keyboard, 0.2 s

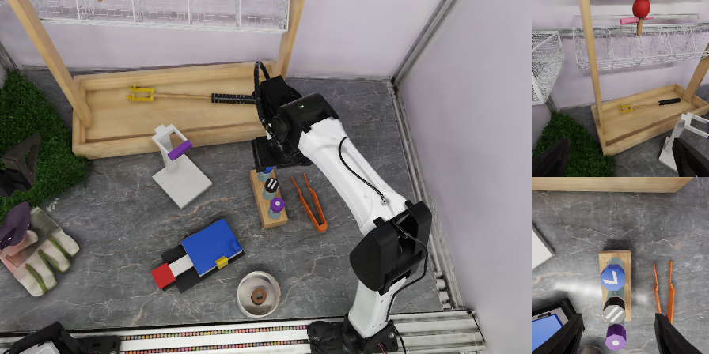R 101 703 378, -4 98 19, 97 -1 22, 67. L -359 519 299, 19 17 97, 98 1 -19, 90. Camera 865, 10 90 43, 99 -11 0

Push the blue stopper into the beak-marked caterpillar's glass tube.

R> d3 r7 s3 z24
